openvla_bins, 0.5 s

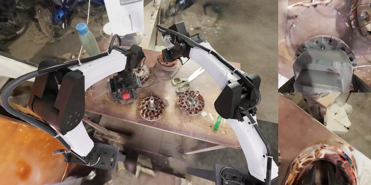R 151 -198 750, -17 -8 98, 92 -38 13, 19. L -66 -16 674, -9 40 91, 96 -19 18, 91. Camera 647, -6 -45 -89

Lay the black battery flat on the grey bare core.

131 126 98 129 128 128 52 131 115 98 130 130 130 255
